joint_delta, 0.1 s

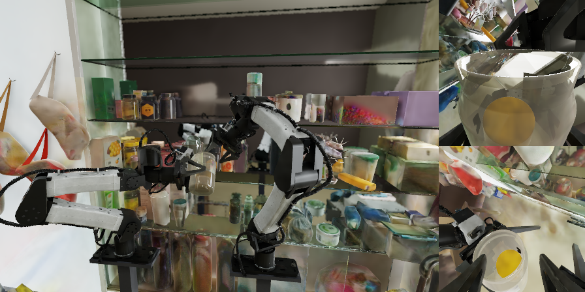R joints 30 59 83 -78 -28 23, 145 -52 428, 22 68 -70, 36 -73 -58, 66. L joints -52 26 20 6 32 -50, 85 -22 372, 11 -99 -1, -64 -7 77, 82. Camera -650 -167 637, 97 12 -21, 12 -99 0

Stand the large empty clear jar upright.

R439530570406438416501 L497501555433422550474
